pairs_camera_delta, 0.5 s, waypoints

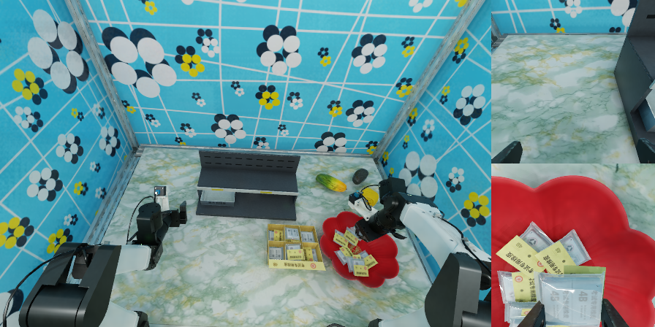R 392 228 771, -3 51 86, 92 -33 23, 43. L -266 142 825, 0 -41 91, 100 2 1, 93. Camera 797, 3 -67 -74

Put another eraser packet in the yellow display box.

R: position x=-150 y=-12 z=-10 rotation rx=-3.9 ry=-26.1 rz=-28.1 grip=-4 | L: position x=+0 y=+0 z=+0
